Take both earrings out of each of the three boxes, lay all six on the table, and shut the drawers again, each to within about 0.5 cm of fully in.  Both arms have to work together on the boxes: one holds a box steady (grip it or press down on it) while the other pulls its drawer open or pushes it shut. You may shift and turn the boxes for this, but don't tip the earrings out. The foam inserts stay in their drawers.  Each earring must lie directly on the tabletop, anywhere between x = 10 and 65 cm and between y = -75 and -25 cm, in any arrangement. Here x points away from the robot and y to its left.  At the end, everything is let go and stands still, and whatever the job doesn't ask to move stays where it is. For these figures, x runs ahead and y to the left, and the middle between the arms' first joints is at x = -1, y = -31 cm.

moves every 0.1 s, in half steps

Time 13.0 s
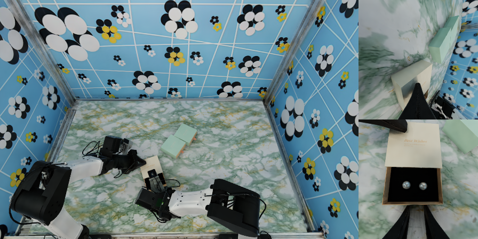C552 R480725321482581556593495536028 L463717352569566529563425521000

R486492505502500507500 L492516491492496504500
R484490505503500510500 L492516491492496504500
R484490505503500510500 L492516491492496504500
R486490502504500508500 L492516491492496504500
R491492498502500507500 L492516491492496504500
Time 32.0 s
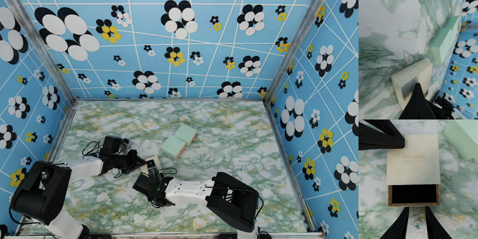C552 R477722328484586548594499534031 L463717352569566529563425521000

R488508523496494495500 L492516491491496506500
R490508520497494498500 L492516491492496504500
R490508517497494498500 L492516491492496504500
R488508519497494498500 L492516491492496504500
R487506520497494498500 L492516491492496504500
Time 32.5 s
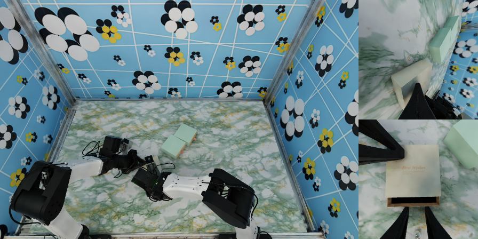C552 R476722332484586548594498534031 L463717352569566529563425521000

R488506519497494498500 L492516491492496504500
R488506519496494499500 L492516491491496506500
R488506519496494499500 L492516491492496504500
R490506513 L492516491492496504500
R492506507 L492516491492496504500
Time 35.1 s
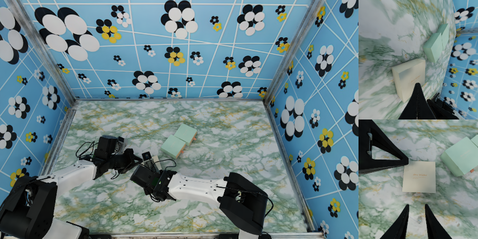C552 R474709331477582552592501539031 L460709351565566537564426520000

R580498547502472494500 L569412574524474478500
R568486556504466501500 L569410584524470475500
R554482551505458504500 L566408592525468474500
R531484528504462505500 L558404583528474473500
R528486526502458504500 L560402580528476473500
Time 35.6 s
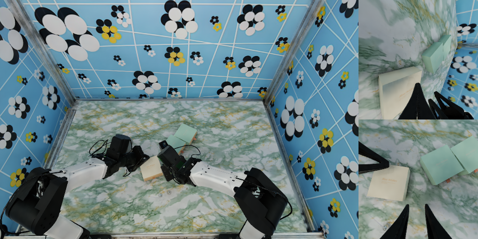C552 R492710345473583549586498551031 L467711357555570545561429535000

R534488528502456504500 L566402579526474472500
R545490536502454504500 L575404584525472474500
R536490525502462504500 L568404573526478472500
R532490521504458505500 L565404574524476471500
R530490520504454505500 L564406575523474470500
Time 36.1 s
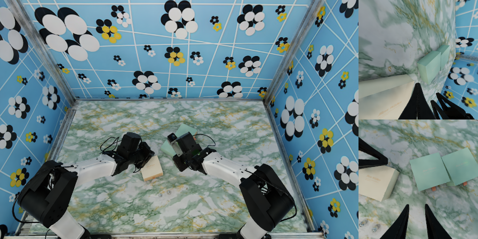C552 R501710355464583543575498566031 L472712363547571553555430546000

R537490528501454506500 L572406577523474470500
R532490524502462504500 L570406567524480471500
R515498514499462504500 L570406567522478471500
R505508504498462503500 L568408569520476470500
R506514499495466504500 L570410567519476472500
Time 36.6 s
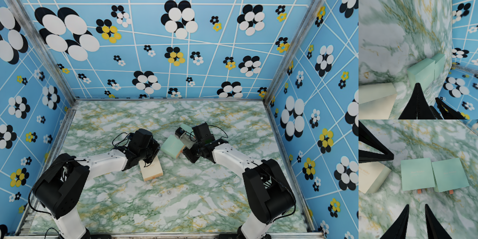C552 R509709363456581539564498577031 L477712370539571559548430553000

R508512499495472504500 L565416556519480472500
R502504494495478504500 L555418546518486473500
R493506490496482505500 L548418539519492474500
R491512486496486505500 L546414535520496473500
R491518486496490505500 L546412532522500474500
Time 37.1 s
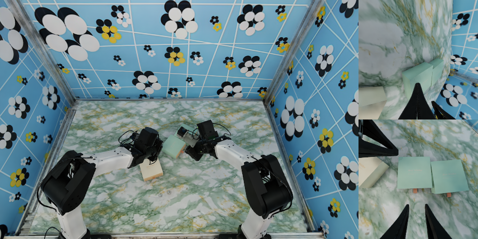C552 R511711366452581535556497583031 L479712373532572562542431559000

R491520488496492505500 L550412530522502474500
R493522490495494506500 L552412531522504474500
R495522486494496505500 L552412531523504472500
R496518482494496505500 L547420528522504474500
R496514479495496504500 L533438520517504480500
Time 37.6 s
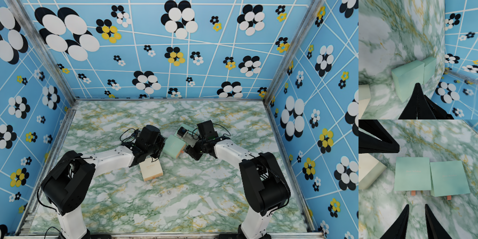C552 R511713368451580535556497583031 L483708375535568565538426556000

R494512478495494504500 L522450514514504485500
R494512478493496502500 L514458511511504488500
R494512478493496502500 L510468507509502492500
R496510479493496502500 L504478505505500496500
R498506486495498504500 L500492503
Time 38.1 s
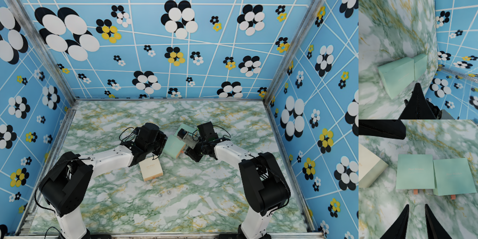C552 R511714366450580533555499584031 L486702377541561568533421551000

R498500493
R498498496 L497504498
L497506498
L497506498
L497506498
L497506498
L497506498
L497504498
L497504498
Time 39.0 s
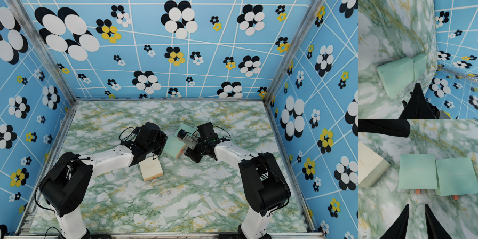C552 R510714365449580532554501584031 L486702377541561568533421551000

L497504498
hold
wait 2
L497524498495500504500
L494548495490500507500
L492570491484500511500
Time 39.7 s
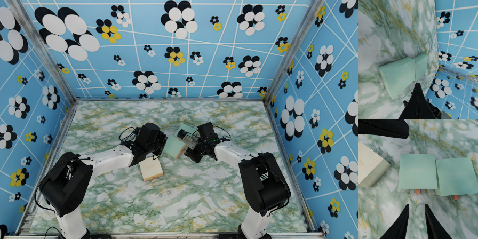C552 R510714365449580532554501584031 L486702377540562568534422552000

L488592489479500514500
R499516502 L490592490480500513500
R496532505501498498500 L490580493484500511500
R491544508 L494560495491500506500
R486548515 L495550496494500505500
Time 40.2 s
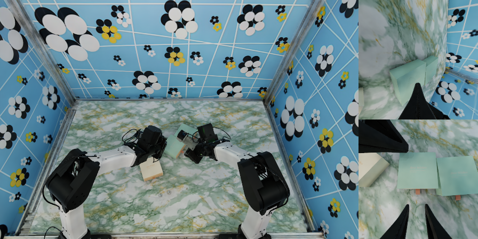C552 R510717365449580532554501584031 L485711376537568563537427557000

R485550514 L494550498494500505500
R484542511 L494550498495500504500
R482530511 L495550496495500504500
R479524512 L495548496495500504500
R478520513 L494548498495500504500
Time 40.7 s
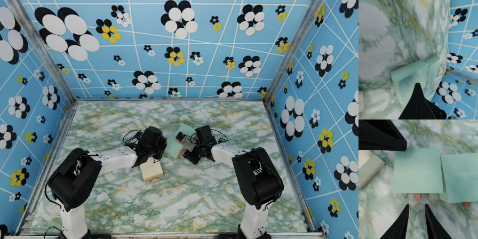C552 R509722366449580531554501584031 L485712376537568563538427557000

R477518518 L492548497495500504500
R476514522 L494550495495500504500
R479508524 L494548495495500504500
R483506520 L494544495495500504500
R488506516 L494540495495500504500
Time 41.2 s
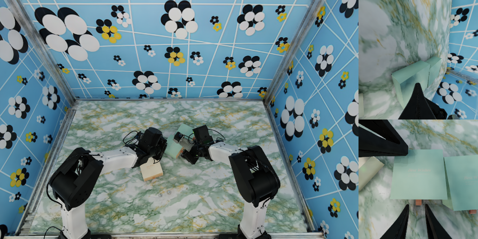C552 R507723367449580531554502584031 L485714376537568563537427557000

R489508514 L494540495495500504500
R489508514 L494540495494500505500
R489508514 L494540495494500505500
R490506513 L494536495495500504500
R496502509 L494522498
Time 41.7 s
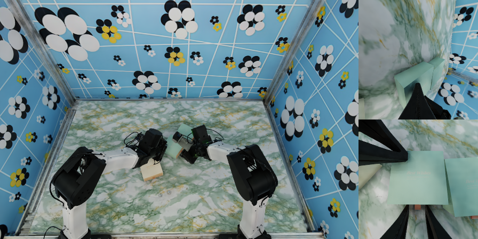C552 R506724368449580531553501585031 L485717376536569563538427557000

R498500506 L495516496
L494516495495500504500
L495516494495500504500
L495516494495500504500
L496516492495500504500
L495516494495500504500
L495516494495500504500
L495514494495500504500
L496514492495500504500
L495514494495500504500
L496512495
L495512494
L496512495
L496512495
L498512493
L498512493
L496512495
L495512494
L496512495
L496512495
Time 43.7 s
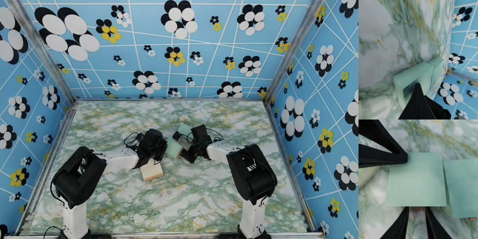C552 R505724369450580532554500584031 L485717376537568564537426557000

R498502499499500502475 L496512495
R498502499499500502475 L496512495
R497502500500500500488 L496512495
L495512494
L496512495
L498512493
R506500495500500500504 L498512493
R513500490 L496512495
R530500480 L495512494
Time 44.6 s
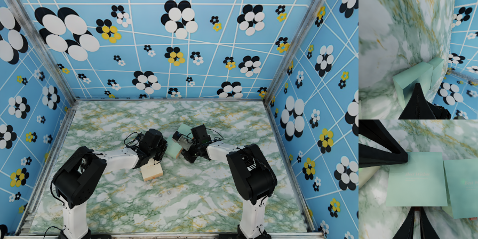C552 R505724369449580532554500584010 L485717377537568564537426556000

R542500471 L495512494
R549500464 L496512495
R540500467 L495512494
R534500471 L495512494
R532500474 L496512492
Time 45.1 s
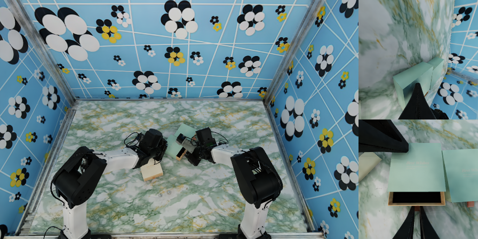C552 R510724366449580533554499584010 L485717377537568564537426556000

R534500471 L496510492
R533500472 L495512494
R533500472 L495512494
R530500473 L495510494
R530500473 L498510493
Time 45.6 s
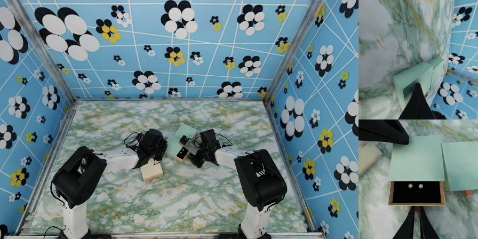C552 R513724364449579533554499584010 L485717377537568564537426556000

R525500476 L495510494
R521498478 L495510494
R519498482 L495510494
R518498483 L498512493
R516500482 L498510493
R516500482 L495510494
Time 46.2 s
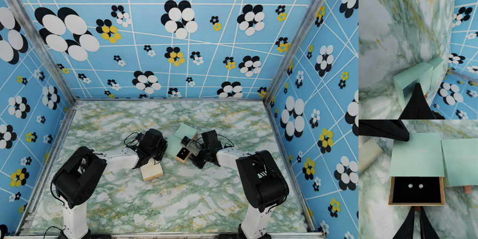C552 R515724363449579533554499584010 L485717377537568564537426557000

R514500485 L495510494
R508498489 L495510494
R503500492 L498510493
R500500493 L498510493
R499500494 L496510492
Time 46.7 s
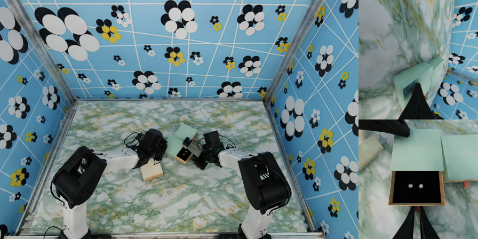C552 R517724361449580533554499584010 L485717377537568564537426557000

R498500496 L495512494
L495510494
L495510494
L496512492
R498500499499500502519 L498512493
R498500499499500502519 L496512492
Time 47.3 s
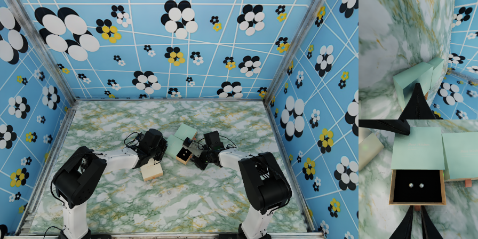C552 R517724360450581531553501585022 L485717377537568564537426557000

R499498502500500500513 L495510494
R498496509 L495512494
R499494512 L495510494
R498494513 L498510493
R500492510 L498510493
R503492510 L498510493
R511470506502500497500 L495510494
R517448500500498493500 L495512494
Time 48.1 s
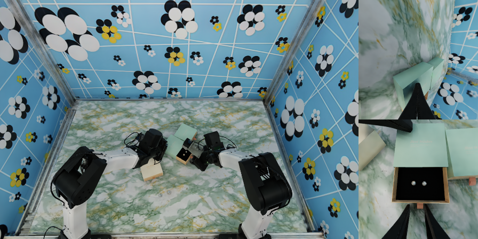C552 R517723359450581530553502585029 L485717377537568564537426557000

R514430508495498484493 L495510494
R509424522488498476493 L495510494
R502448521485500474493 L495510494
R502480507480500473500 L498510493
R488526493476500472500 L498510493
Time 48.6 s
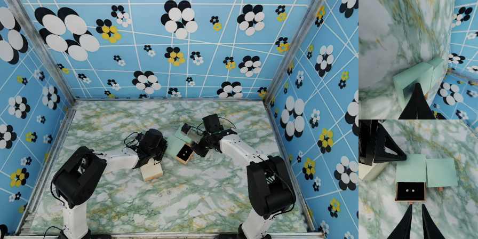C552 R516706367456584530553498585019 L485717377537568564537426557000

R479548494475500474500 L498510493
R478542503481500478500 L495510494
R481532508488504483500 L495510494
R484526511491504486500 L495510494
R484526511491504488500 L498510493
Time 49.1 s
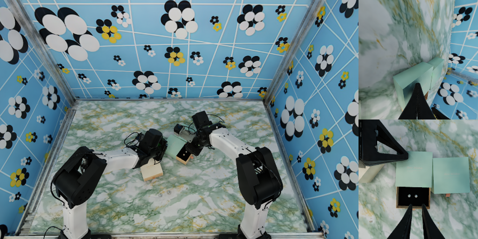C552 R511710368463590523551500586019 L485717377537568564537426557000

R486528509493504490500 L498510493
R492532504493504490500 L496510492
R496534502494504491500 L495510494
R498534503495502494500 L495510494
R496534505496502495500 L495512494
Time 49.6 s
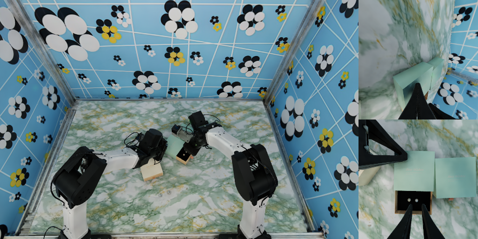C552 R510713368465591521552501585019 L485717377537568564537426557000

R495530506496502495500 L495512494
R496526505 L498510493
R496524505 L498510493
R496520505 L496510492
R496518505 L495510494
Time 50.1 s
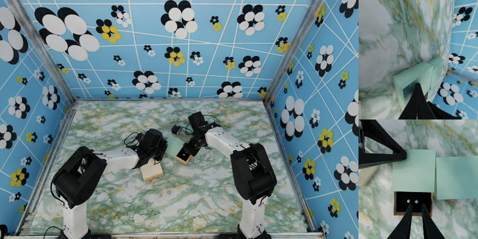C552 R510714368465591520552501585019 L485717377537568564537426557000

R496518505 L495512494
R496516505 L495510494
R496506505 L495510494
R499500504 L495512494
R499496504 L496510492
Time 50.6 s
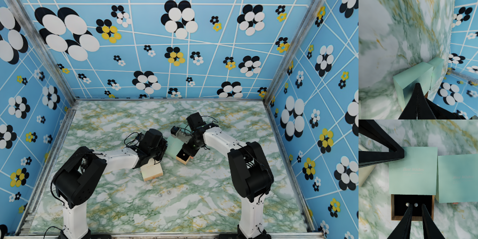C552 R509717369467592519553501585019 L485717377537568564537426557000

L498510493
L498510493
L495510494
L495510494
L495510494
R501504498 L496510492
R501508498 L495510494
R500514497 L496512492
R500520497 L495512494
R502526494 L496512492
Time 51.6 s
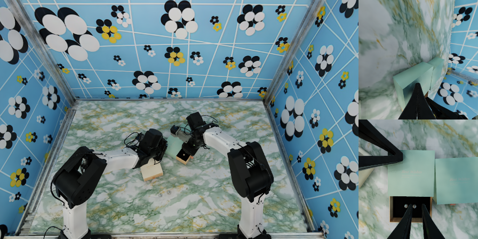C552 R509717370466592521553500585019 L485717377537568564537426557000

R503530492 L495510494
R504528488 L498510493
R504522488 L496512492
R505518486 L496510492
R505518486 L495512494
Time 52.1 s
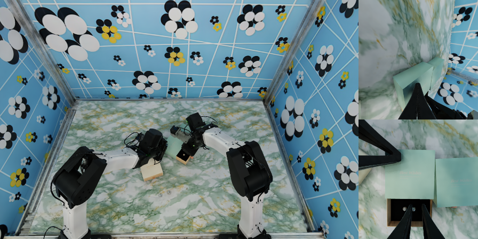C552 R509718371466592522553499585019 L485717377537568564537426557000

R505518486 L495512494
R505518486 L495510494
R506514489 L495510494
R503510492 L496510492
R501506496 L498510493
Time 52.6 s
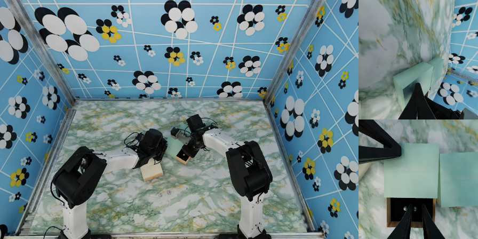C552 R509720369467592520553501585019 L485717377537568564537426557000

L496510492
L495510494
L495510494
L495512494
R498500499502500501487 L496512492
R497500498500500500487 L496510492
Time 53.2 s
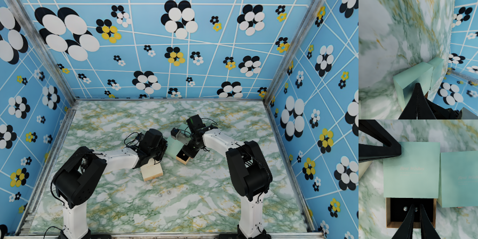C552 R509720369467592520553501585009 L485717377537568564537426557000

R498500496500500500495 L496510492
L495510494
R500490500 L495510494
R502484501 L495512494
R502460501 L496512492
R502436501 L496512492
